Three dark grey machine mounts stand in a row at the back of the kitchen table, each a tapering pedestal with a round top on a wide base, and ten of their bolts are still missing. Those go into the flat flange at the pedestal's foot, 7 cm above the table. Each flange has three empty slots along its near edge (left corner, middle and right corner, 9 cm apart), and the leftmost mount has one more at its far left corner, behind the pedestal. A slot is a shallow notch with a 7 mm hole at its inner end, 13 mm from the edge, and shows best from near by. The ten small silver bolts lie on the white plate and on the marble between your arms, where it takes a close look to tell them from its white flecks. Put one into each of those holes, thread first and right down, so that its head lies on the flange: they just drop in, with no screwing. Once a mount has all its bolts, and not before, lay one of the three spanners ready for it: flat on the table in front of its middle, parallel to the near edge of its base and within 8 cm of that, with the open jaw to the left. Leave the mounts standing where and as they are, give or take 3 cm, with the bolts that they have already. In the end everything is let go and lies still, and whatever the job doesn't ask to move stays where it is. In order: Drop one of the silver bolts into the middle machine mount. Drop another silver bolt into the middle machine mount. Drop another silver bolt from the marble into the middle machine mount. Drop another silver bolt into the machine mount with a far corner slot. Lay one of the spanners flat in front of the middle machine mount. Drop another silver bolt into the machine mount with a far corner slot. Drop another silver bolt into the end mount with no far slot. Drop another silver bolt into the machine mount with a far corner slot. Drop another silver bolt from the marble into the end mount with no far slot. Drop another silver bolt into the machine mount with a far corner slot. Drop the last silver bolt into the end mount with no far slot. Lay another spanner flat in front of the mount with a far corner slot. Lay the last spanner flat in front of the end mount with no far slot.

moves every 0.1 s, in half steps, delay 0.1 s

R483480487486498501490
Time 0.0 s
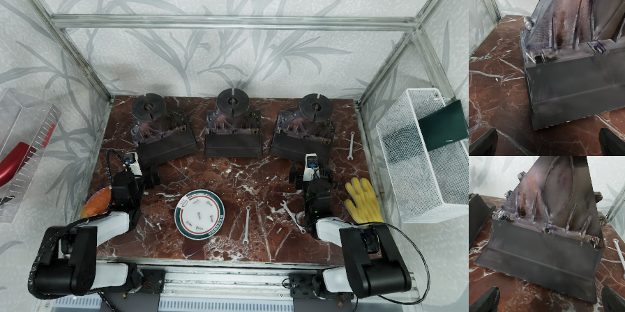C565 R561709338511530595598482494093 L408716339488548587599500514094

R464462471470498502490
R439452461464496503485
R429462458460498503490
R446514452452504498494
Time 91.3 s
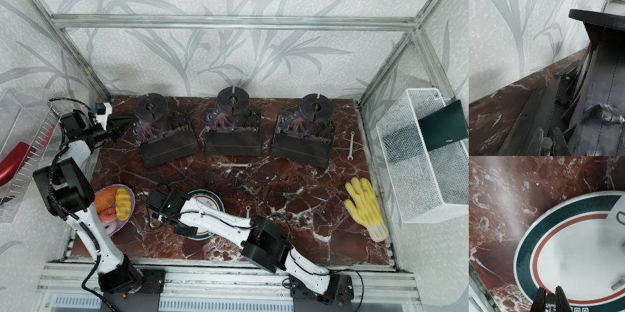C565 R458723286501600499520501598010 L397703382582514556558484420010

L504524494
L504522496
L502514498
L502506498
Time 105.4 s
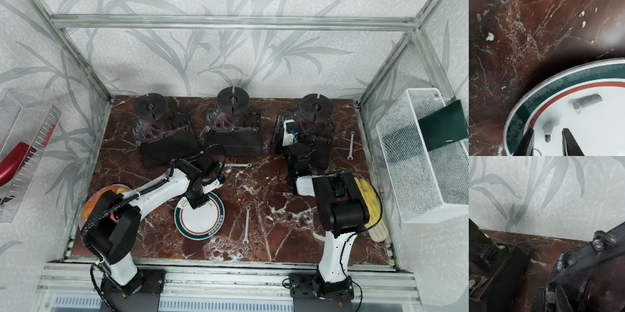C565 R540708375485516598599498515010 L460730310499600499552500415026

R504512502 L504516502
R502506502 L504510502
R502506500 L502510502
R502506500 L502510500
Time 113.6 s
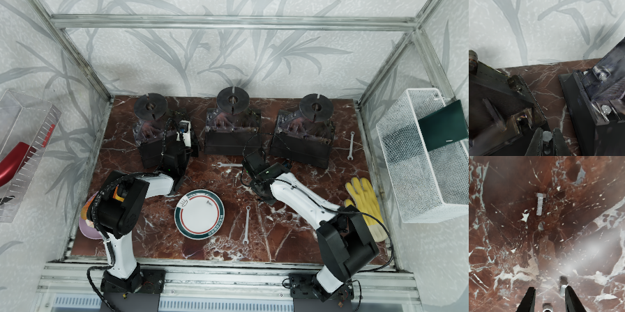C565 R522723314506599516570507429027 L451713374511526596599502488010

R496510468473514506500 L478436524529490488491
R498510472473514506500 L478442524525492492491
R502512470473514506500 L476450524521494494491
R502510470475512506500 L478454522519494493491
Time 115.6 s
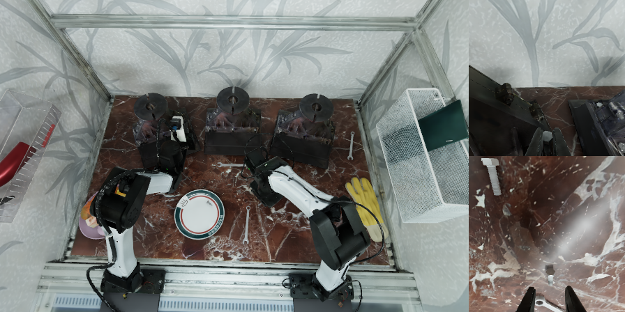C565 R521725309501600497562497422027 L447705378507512599600498493010

L500508498
L500508498
L500508498
L500508498
L500508498
L500508498
R502512500 L496508502
R504522496 L492508503
R506528494 L490508505
R509534489 L492516505
R507532490 L496520504
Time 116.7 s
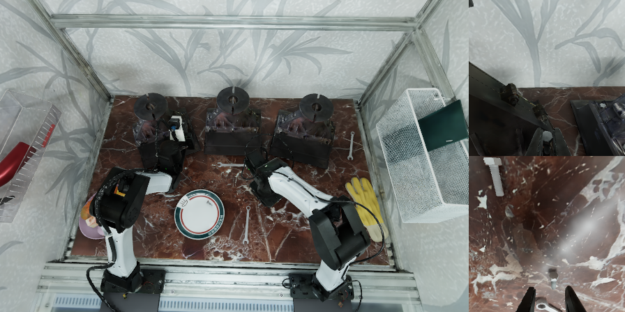C565 R521727310500600499562499422027 L445705379506512599600498494010

R505532492 L500526502
R507530490 L502526502
R507532488 L502532502
R509536487494498496500 L500540502
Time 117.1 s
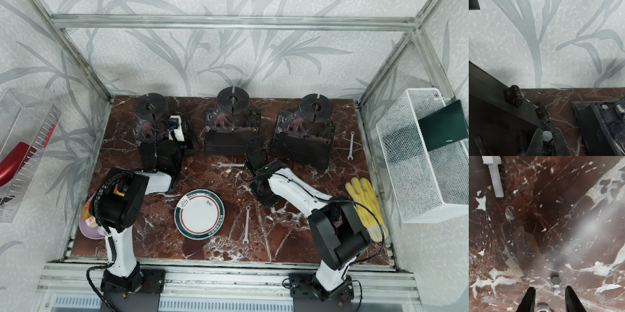C565 R521729310499600500562501422027 L445705379506511599600498494010

R509540487494498496500 L500546500
R509538485494498496500 L500540500
R511534485492498495500 L502532500
R511532485492498495500 L502528500
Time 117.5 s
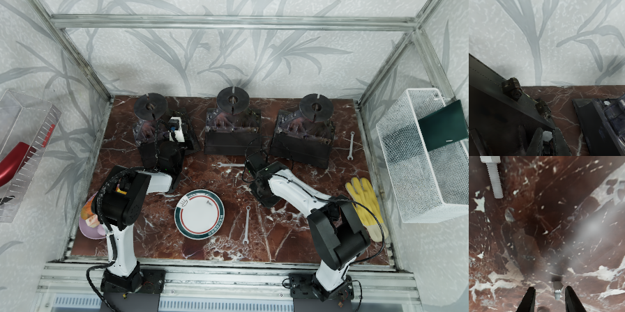C565 R521730311499600502562502422027 L445707379506512599600498494010

R511530485492498495500 L502528500
R511530485492498495500 L502528500
R511528483490500493500 L502530500
R509524485492500495500 L500526500
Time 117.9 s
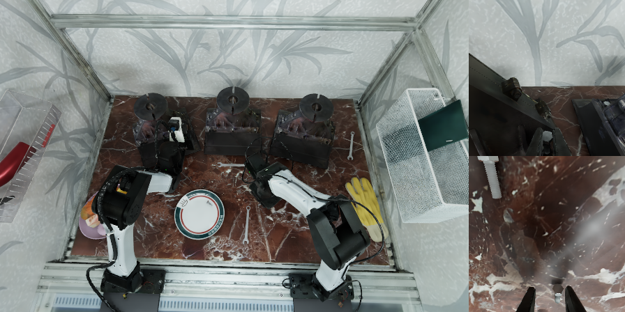C565 R521732310499600500563501422027 L445709379506512599600498494010

R507514490494500496500 L500514500
R504506494
R502504496
R502504496
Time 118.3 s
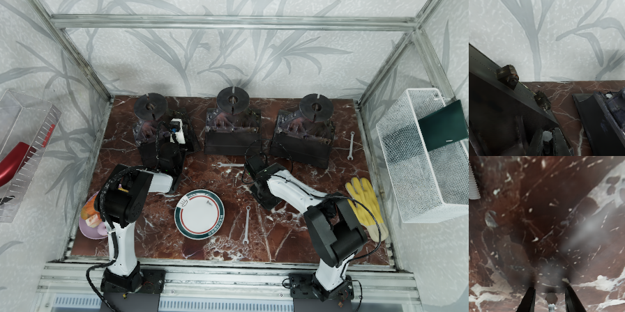C565 R521733309500600499563499422027 L445710379507513599600498493010

R502504496
R502504496
R502504496
R502504496
R504504496
R502504496
R502504496
R502504496
R502504496498500498486 L502502502
R504506496498500498486 L504504502
R504506494498500498478 L506504504
R507504492496500498486 L506504504
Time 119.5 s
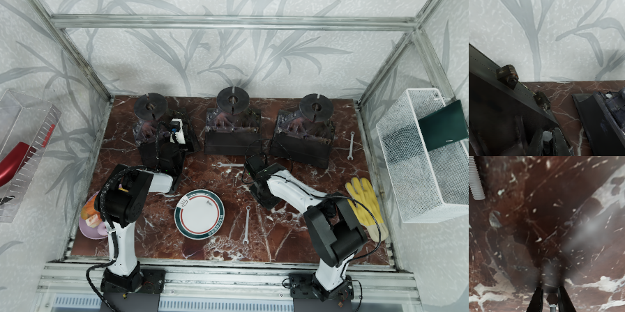C565 R521733310500600500563500422010 L445710379507513599600498493010

R507504490496500498491 L506504504
R507504490496500498491 L506504504
R507504490496500498491 L504506506
R507504490 L499506508
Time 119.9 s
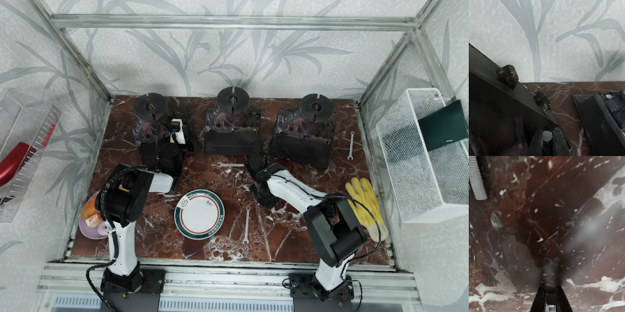C565 R521733310500600500563500422010 L445710379507512599600498493010

R507504492 L499508508
R507504492 L498508506
R507504492 L495508508
R507504492 L495510508
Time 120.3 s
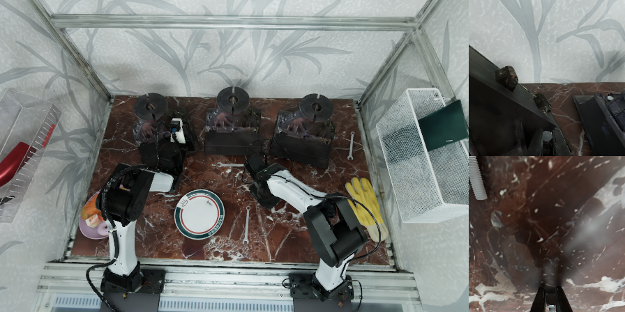C565 R521733310500600500563500422010 L445711380507512599600498494010

R507504492 L498512504
R507504492 L500512502
R507504492 L500508502
R507504490 L500504502
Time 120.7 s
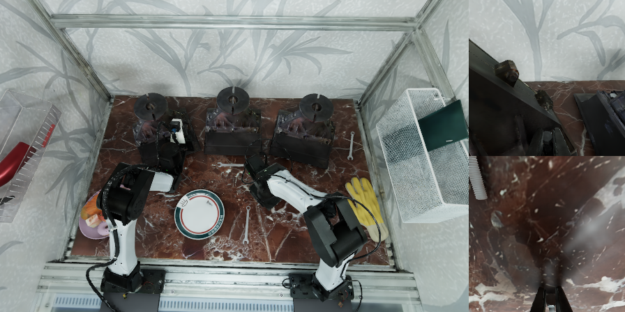C565 R521733310500600500563500422010 L445712380507513599600498494010

R507504492
R507504492
R507504490
R507504492
R507504492
R507504492
R507504492
R507504492
R507504492
R507504492
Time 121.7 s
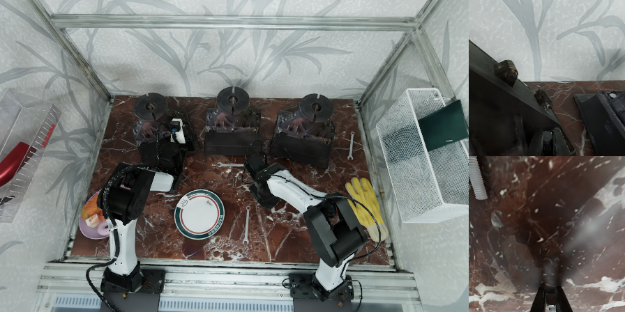C565 R521733310500600500563500422010 L445712380507512599600498493010

R507504492
R507484492 L500502500498500502514
R507464492 L500500500498500502509
R508450495511496491491 L498496498498498502507
R505438508527490486491 L496494494
R512418533547484484491 L496484480
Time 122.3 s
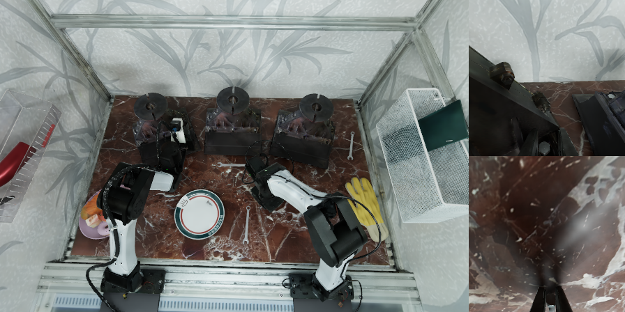C565 R524733306506600496563493423010 L445712381508512599600498492019

R516404549557480484491 L496474470
R531398567561480483491 L495474460486490495500
R540402579563480483491 L497470456477484488500
R528420574553484488491 L499466466481484487500
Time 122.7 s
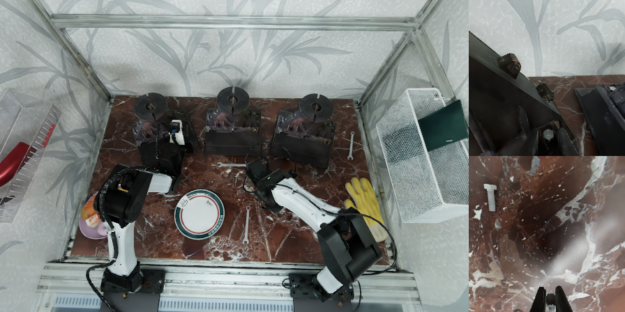C565 R530723309516597517571500430010 L444713377505520598600498496019

R534422579551484490491 L505466460479482484500
R540420585553484490491 L506480452473480484500
R540420583551486492491 L504486452473480484500
R541414587555484492491 L506484444473478484500
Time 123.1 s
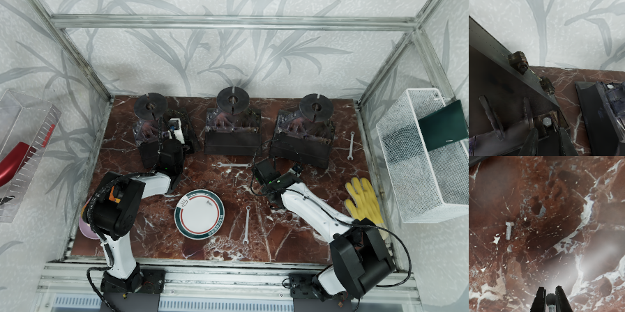C565 R538719314522593530577503436010 L445710373500532595600492503019

R543412594557484492491 L505484440473476484500
R545414592555484492491 L507484440475476484500
R549412598557484490491 L509478436475476484505
R546408602559482490491 L511476435475476482505
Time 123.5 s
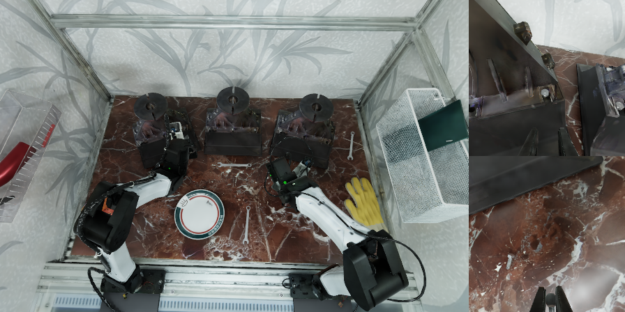C565 R547715321525586544581506442010 L447712365494547588599488513020

R545408600559482490491 L511474437477476484500
R546404604561480489491 L513476431477474484500
R548400608563480489491 L516482427475474484500
R544400606563480491491 L514484427477474484500
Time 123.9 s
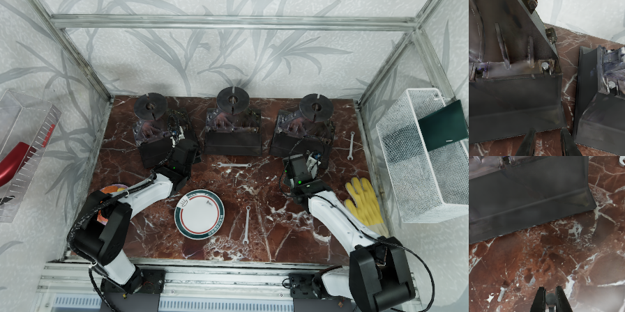C565 R558713329527578556586507449010 L450712356491561579596485523023

R544398608565478491491 L514486421475472484500
R540396609569476489491 L514486417473470484500
R530398601565476491491 L512482425477474486500
R530402603567476489491 L514484419475472486500
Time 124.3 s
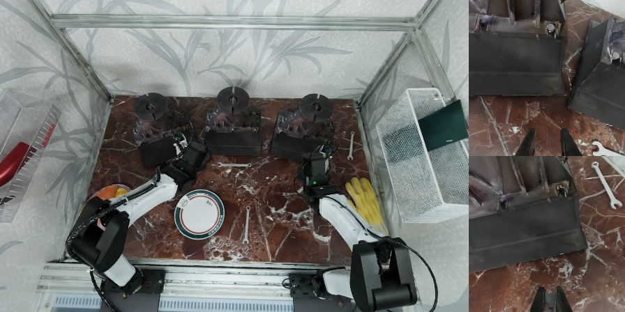C565 R569711338528566569589508456010 L455713345488573567592483535023

R530406605567474487491 L517490411473472486500
R521412592561476489491 L516488425479476486500
R521408590565476487491 L520494419475476486505
R519400590569474485491 L521500413469474484505
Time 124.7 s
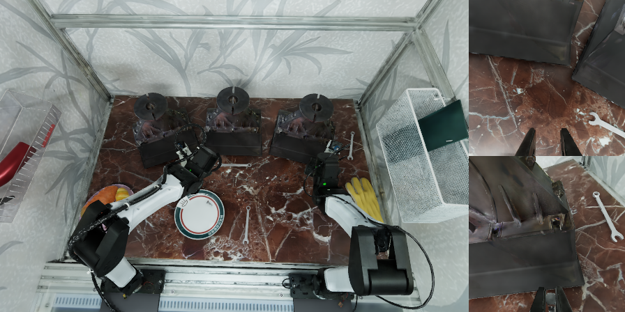C565 R576712345526556579593508464010 L459715335486582555587484546025

R510402579565478489491 L517494431475478486500
R511404571565478487491 L520504423471476486500
R507398569569478485491 L520516417465474487500
R501398562563480487491 L515514431471480490500
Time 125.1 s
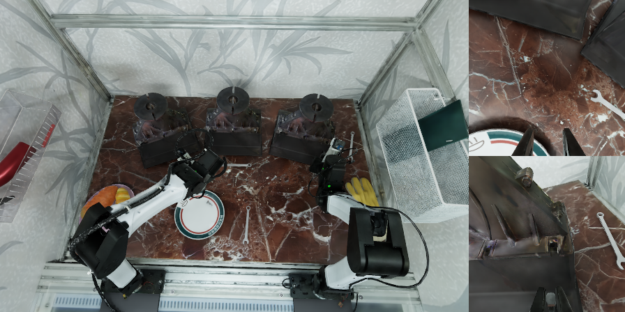C565 R580714352522543588596508473010 L462715326488590542580484557027

R502402554559482486491 L517520431469480490500
R498396550559482486491 L513520435469478490500
R499398546555484488491 L515518441471480492500
R499408538547488492491 L514518445471482492500
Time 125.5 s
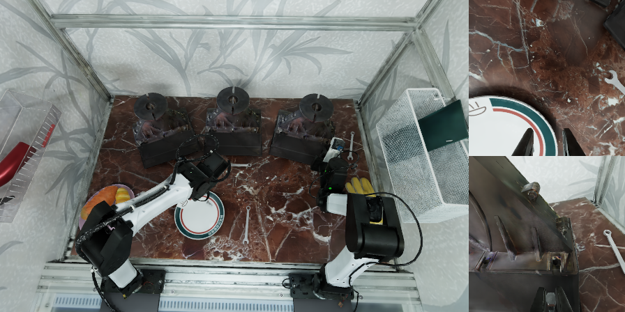C565 R582715356518532593597507479010 L466718319491596528574487566027

R497404534543490493491 L512516449473484492500
R497406534540492495491 L507514454475484492500
R498412532537492495491 L505512460478486494500
R498416530534494497491 L503506466482490497500
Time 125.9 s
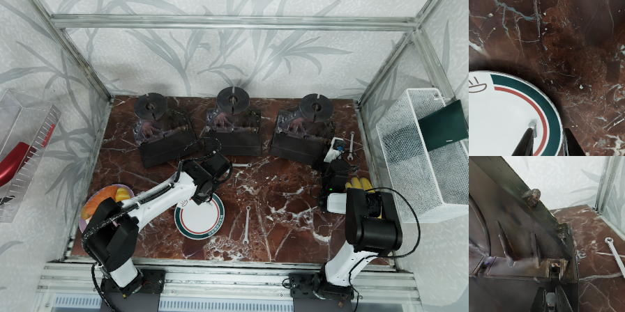C565 R582714357517529594598506480010 L468721315495599516569492572027

R498414532534494497491 L502506472482488497500
R500412532534494497491 L500508474478486496500
R499414534534494497491 L498512476476484494500
R499414534534494497491 L494512475474484496500
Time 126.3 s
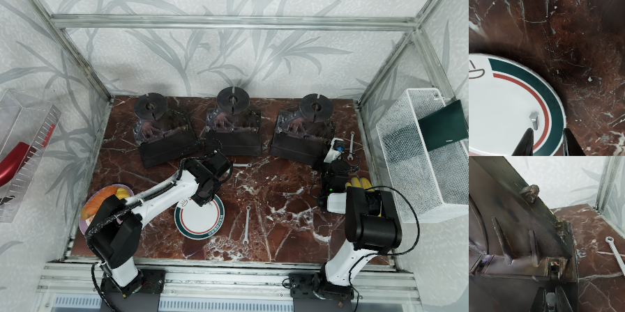C565 R583715357517529594598506481010 L470723313499600508565495576027

R499410534534494497491 L494506477482490499500
R497408534534494497491 L496500480488494501500
R497406534534494497491 L494496479492496501500
R495406534534494497491 L491496481494496504500
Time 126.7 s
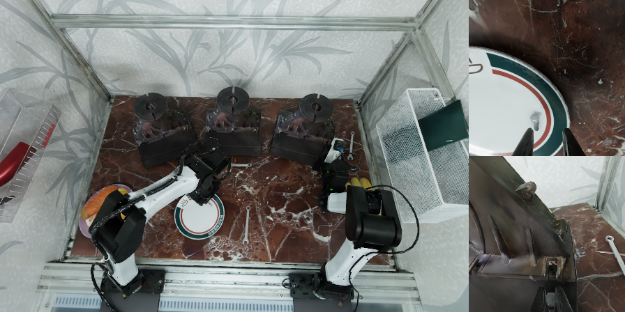C565 R583715357517529594598507481010 L470725312501600501563498578027

R496408532534494497491 L491496485496496504500
R496416526532496496491 L489496485496496506500
R497434516526498496491 L491496487
R499450510518498497491 L493496489
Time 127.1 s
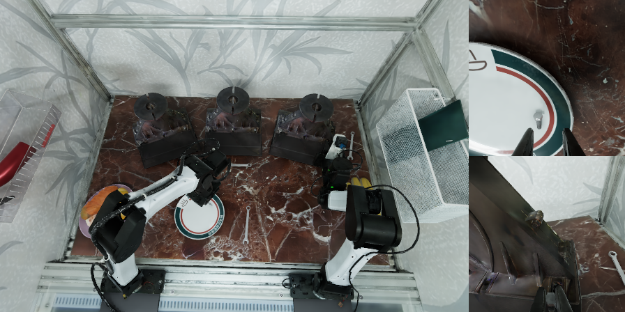C565 R583709360515520597598507483010 L469725311500600499562500579027

R500464506512500499491 L496496494
R500476504508500499491 L500496498
R500484500 L500496500
R500490498 L500496502
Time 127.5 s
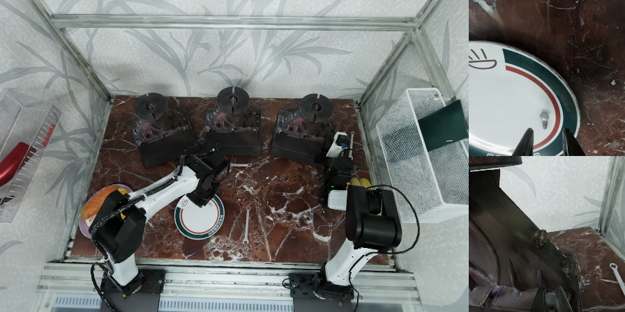C565 R582705361514514598598507484010 L468725310499600498561502579027

R500494498 L500496502
L500496504
R500504498 L500496504
R500508498 L500496504
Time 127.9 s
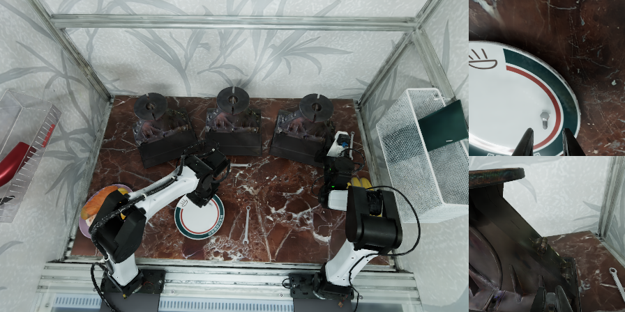C565 R582703361515513598599507484010 L468725310499600498561502579027

R500508498 L500496502
R500508498 L502496502
R500508498 L502496502
R500508498 L502496502
R500508498 L502496502
R500508498 L502496502
R506510502496500494491 L500508498502502498496
R512514505495498490491 L498518494
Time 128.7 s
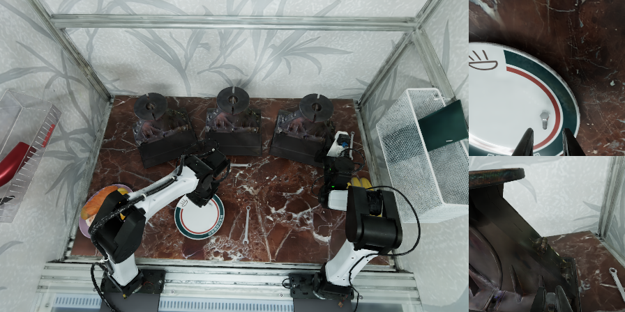C565 R582703361515513598599507484010 L468724310499600499561502579026

R510514505495498490491 L497522492
R510520507497498492491 L497528492
R505524508496498496491 L498528496
R503528508 L500530498
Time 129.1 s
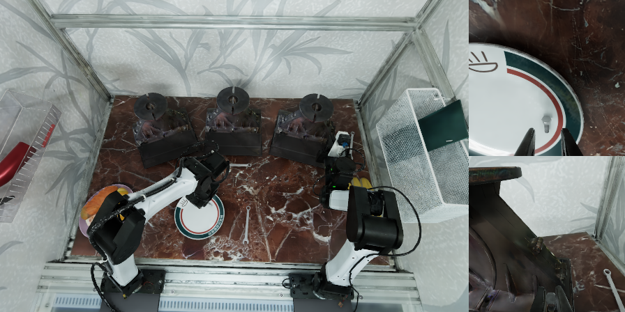C565 R584704361515513598599503484010 L468726310500600500561500579024

R503526508 L500528498
R503522508 L498530496
R501522508 L498534496
R501524508 L496540494
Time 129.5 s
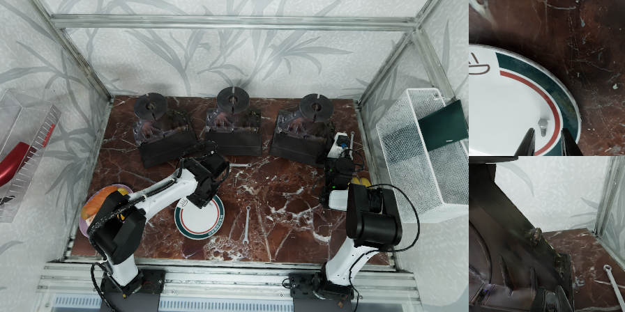C565 R584707361515515598599503484010 L468727310501600501561499579024

R501520508 L497536492
R501514508 L495532492
R501506508 L495530492494500504500
R502506506 L495530492494500504500
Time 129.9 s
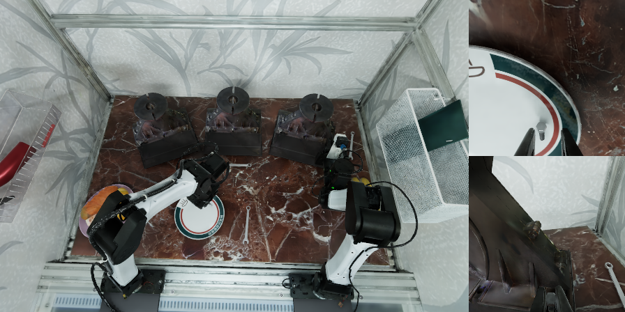C565 R584708362515514598599503484010 L469728310502600502561497579024

R502508504 L493530489494500506500
R500506502 L493530489494500506500
L493528489494500504500
L494520494
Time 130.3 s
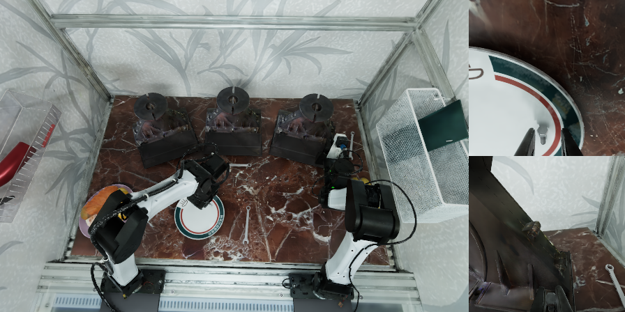C565 R585709362515514598599502485010 L468731310500600500561500579024

L498508498
L500506498
L500506498
L500506498
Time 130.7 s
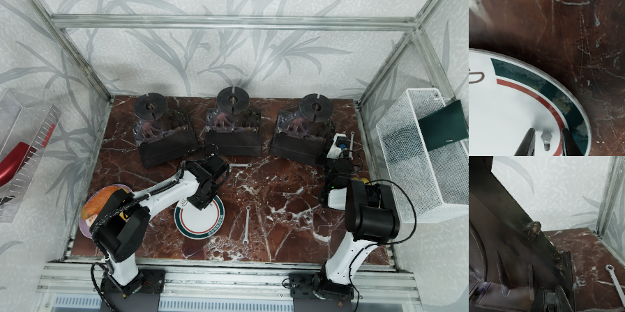C565 R585709362515514598599502485010 L468731309500600500561500579024

L500506498
L500506498
L500506498
L500504498
L500504496
